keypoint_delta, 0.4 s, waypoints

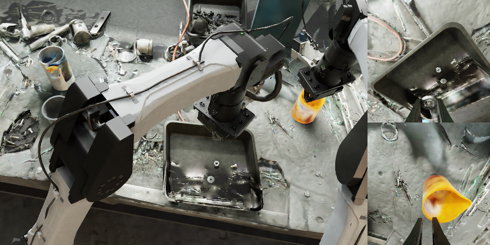R 313 603 397, 1 100 3, 93 -2 36, 15. L 89 591 296, 0 100 -4, 73 -3 -68, 23. Camera 707, 2 88 47, 100 -3 0

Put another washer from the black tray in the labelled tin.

R401490439487500496503500504 L353466568482502539516498509
